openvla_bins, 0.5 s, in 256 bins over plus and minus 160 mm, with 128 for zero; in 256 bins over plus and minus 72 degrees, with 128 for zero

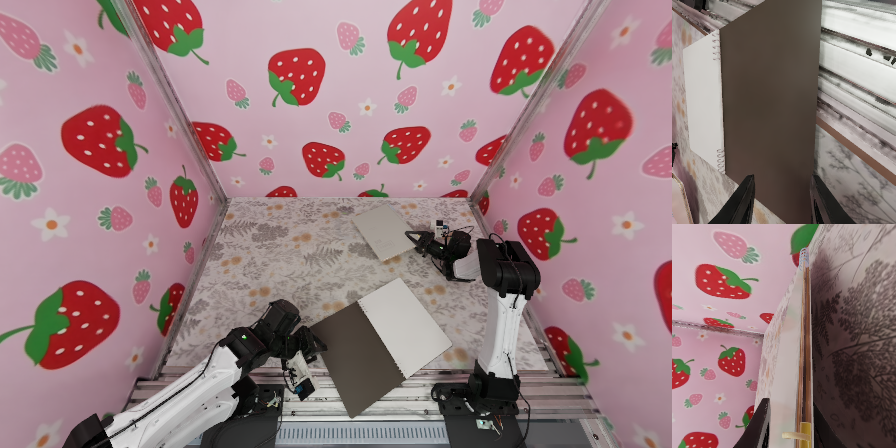R 283 45 938, -75 -42 51, 25 54 81, 25. L -50 353 664, 67 45 59, -68 70 23, 41. Camera 799, 0 -64 -77

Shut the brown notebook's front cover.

128 128 128 128 128 128 0 128 128 128 128 128 128 107
